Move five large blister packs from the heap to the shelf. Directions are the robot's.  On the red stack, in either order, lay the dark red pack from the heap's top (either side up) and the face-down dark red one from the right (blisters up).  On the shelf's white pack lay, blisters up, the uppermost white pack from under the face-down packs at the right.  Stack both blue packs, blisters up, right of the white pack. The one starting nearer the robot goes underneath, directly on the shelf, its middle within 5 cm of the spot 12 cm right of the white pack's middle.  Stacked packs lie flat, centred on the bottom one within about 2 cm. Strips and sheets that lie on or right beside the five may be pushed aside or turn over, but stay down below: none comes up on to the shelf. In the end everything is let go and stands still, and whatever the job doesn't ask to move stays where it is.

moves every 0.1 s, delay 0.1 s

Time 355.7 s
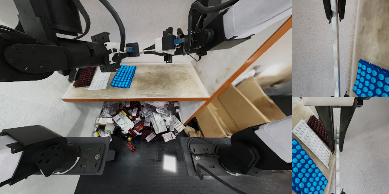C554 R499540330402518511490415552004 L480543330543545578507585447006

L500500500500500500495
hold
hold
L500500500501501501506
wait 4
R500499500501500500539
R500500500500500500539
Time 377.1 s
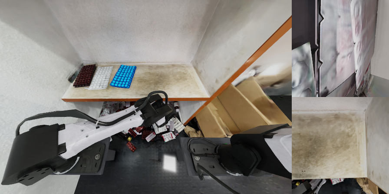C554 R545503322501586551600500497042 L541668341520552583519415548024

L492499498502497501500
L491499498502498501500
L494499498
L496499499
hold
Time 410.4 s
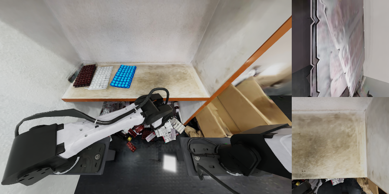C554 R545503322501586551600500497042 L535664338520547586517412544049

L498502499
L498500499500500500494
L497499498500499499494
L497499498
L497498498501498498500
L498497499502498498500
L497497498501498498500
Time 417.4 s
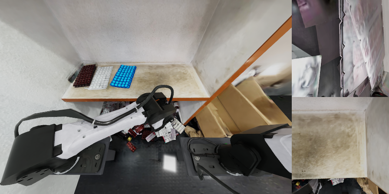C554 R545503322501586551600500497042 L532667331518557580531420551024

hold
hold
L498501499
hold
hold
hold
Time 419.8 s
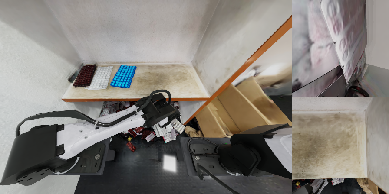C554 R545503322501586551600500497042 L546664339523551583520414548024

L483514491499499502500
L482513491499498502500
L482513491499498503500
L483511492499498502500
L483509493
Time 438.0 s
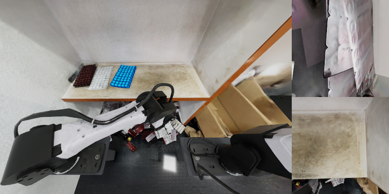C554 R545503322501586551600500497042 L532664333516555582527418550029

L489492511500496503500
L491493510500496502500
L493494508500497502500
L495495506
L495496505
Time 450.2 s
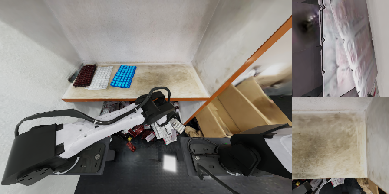C554 R545503322501586551600500497043 L530666340497551586531419549050

L501501504503498498500
L501501503503498498500
L500502502
L499502501
L499502500
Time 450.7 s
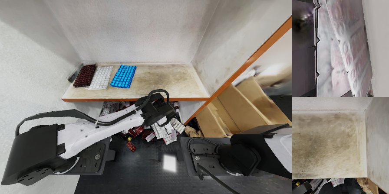C554 R545503322501586551600500497043 L530666342496548588528416547050

L499502499
L499502499
L499502499
L499502499
L499502499
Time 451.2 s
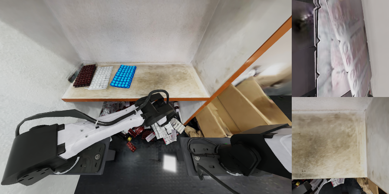C554 R545503322501586551600500497043 L530666342496547588527416546050

L499502499
L499502499
L499502499
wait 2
L500502499500501501460
L500502499500501501460
L502499501500501500478
L506494503
L507492504
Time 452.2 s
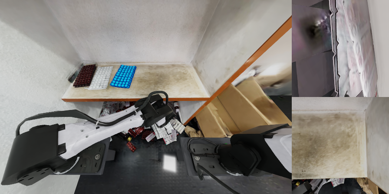C554 R545503322501586551600500497043 L528668341496548588529417547007

L506492504
L506493504
L505493503
L505491504502500498500
L505490504503499496500
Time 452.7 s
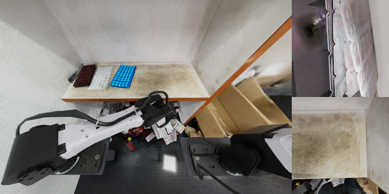C554 R545503322501586551600500497043 L529668341496548588529416547005

L504490503503499496500
L502490503503499497500
L501489503503499497500
L501488503504499497500
L501487503505500498500
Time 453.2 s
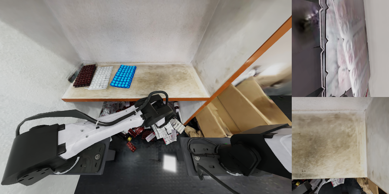C554 R545503322501586551600500497043 L530666342499545590524413544005

L501487503505500498500
L500490502503500500500
L499493502
L500493502
L501493503
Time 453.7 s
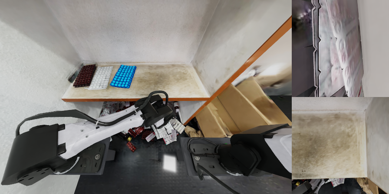C554 R545503322501586551600500497043 L530664342502541591522411540005

L501493503
L501493503
L500494502
L500496501
L499498500
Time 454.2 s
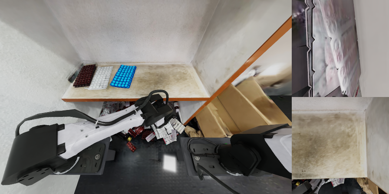C554 R545503322501586551600500497043 L531663343501541591522411540005

hold
hold
hold
hold
L500498503501497504523
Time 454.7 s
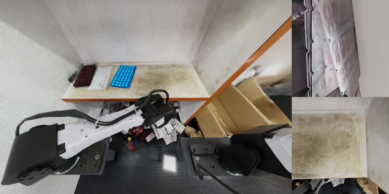C554 R545503322501586551600500497043 L530662343500540591522411539005

L499497505501495507523
L501493508502493508511
L503491509503493507500
L502491509504492507500
L500493508504492508500
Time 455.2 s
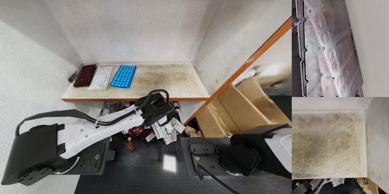C554 R545503322501586551600500497043 L530661345490540591531414541027

L498498504503494505500
L493506498502496502500
L489513493
L489515492
L490516492
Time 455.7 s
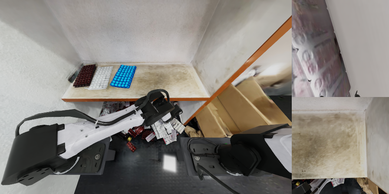C554 R545503322501586551600500497043 L532656348483536592531414539027

L490516492
L491515492
L493512494
L497506497
hold
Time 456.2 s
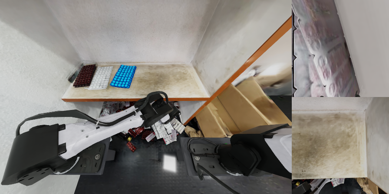C554 R545503322501586551600500497043 L529660347482537591533415541027

L502498501
L502499501
hold
hold
hold
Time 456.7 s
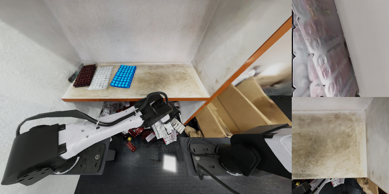C554 R545503322501586551600500497043 L529660347482536591532414541027

hold
L499501499500500501533
L499501499500501501533
L499501499500500500515
hold
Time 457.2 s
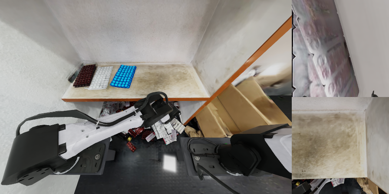C554 R545503322501586551600500497043 L529660347482536591532414541059

L499501499
L498501499
L499503499
L498506499499501501500
L499507500498501501500
L501506501
L505504503498501499500
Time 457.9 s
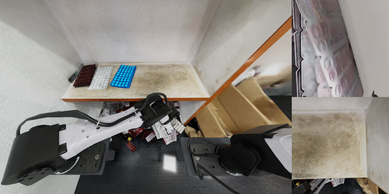C554 R545503322501586551600500497043 L528662346481537591533415541059

L506504503497501499500
L505506502497502499500
L504508501497502498500
L503508501497502498500
L502508500497502498500
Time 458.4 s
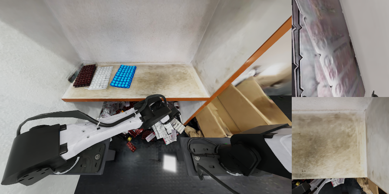C554 R545503322501586551600500497043 L529662347481537591534415541059

L502508500496502499500
L501508500496502499500
L502507500497502498500
L502507500497502498500
L501508499496502499500
L500507499497502499500
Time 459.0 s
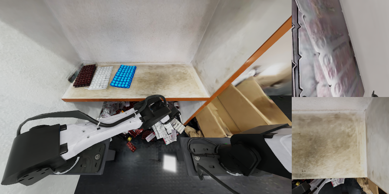C554 R545503322501586551600500497043 L530662347481537591533415541059

L500506499497501499500
L499507499497501500500
L500506499
L499506498
L498506497
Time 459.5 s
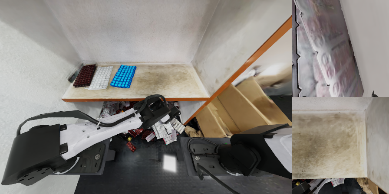C554 R545503322501586551600500497043 L530662348482538591533415542059

L498505497
L498505497
L498505497
L498505497
L498505497
L501505495499502498500
L505505494499504497500
L506505491499506496500
L509505489498507496500
L511506488497509498500
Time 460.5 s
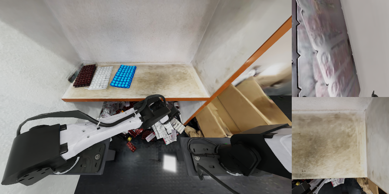C554 R545503322501586551600500497043 L530662348485536592528412539059

L514505489496510498500
L517505487496511498500
L520505486495512498500
L519505487495511499500
L521505486495511499500
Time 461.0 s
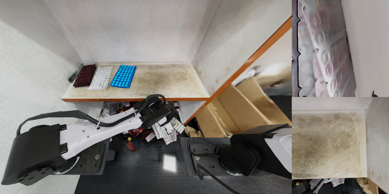C554 R545503322501586551600500497043 L531662347490535593524410536059

L523505485495512499500
L522505484495512499500
L521505483495512499500
L521504483495512499500
L521504483495512499500
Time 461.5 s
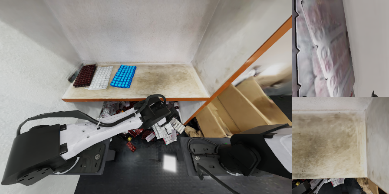C554 R545503322501586551600500497043 L533662346497535593522409535059

L519504484496510501500
L517504485496509502500
L515504486496508502500
L515504486496508502500
L515504486496508502500
L514504486496508502500
L514504486496508502500
L514504486496507502500
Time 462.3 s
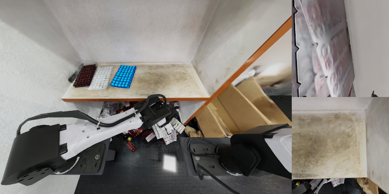C554 R545503322501586551600500497043 L535662346500536593521409535059

L514504486497507502500
L514503486497507502500
L514503487497507502500
L514503486497507502500
L514503487497507502500
L514504487497507502500
L514504486497507502500
L517503485497508501500
L521503484497509499500
L524503483496509499500
L524503484497509499500
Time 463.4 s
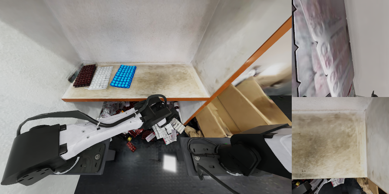C554 R545503322501586551600500497043 L536662345503537593521409535059

L523503485497508498500
L522503485497506499500
L515503487498504500500
L509502488
L503500492
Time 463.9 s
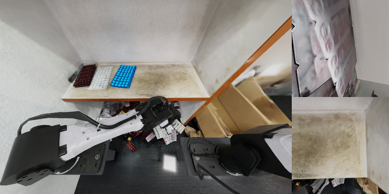C554 R545503322501586551600500497043 L543663343511540591521410537059

L501498493
L500497493
L500496494
L499495494
L499494494
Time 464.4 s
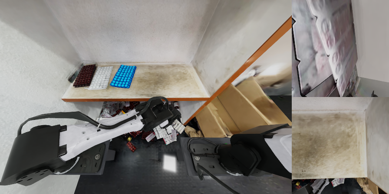C554 R545503322501586551600500497043 L544663342512541590521410538059

L499491496502498502500
L499487497502498503500
L499484498502497503500
L500481500501496503500
L502481501502496502500
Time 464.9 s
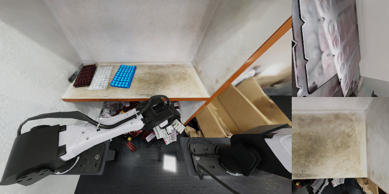C554 R545503322501586551600500497043 L543664341512543589521411540059

L504481502503497501500
L505481502504497501500
L505481502505497501500
L505481503505497501500
L505481503505497501500
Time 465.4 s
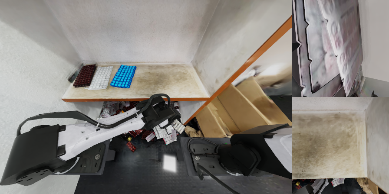C554 R545503322501586551600500497043 L542664340512545589522412542059

L505481503505497501500
L506482504505497500500
L506483506504497499500
L508482508504498498500
L508484507503498498500
